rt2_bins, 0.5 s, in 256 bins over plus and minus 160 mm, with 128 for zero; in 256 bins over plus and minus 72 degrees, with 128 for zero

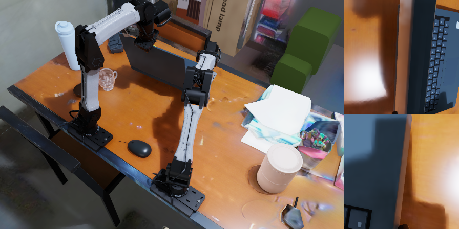R 531 3 36, 31 30 -90, 11 -95 -28, 0. L 355 188 249, 21 23 -95, 96 11 24, 8. Camera -383 -480 1014, 51 37 -77, 59 -81 0

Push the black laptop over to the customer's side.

0 126 110 137 127 127 129 255 123 131 116 128 129 123 255
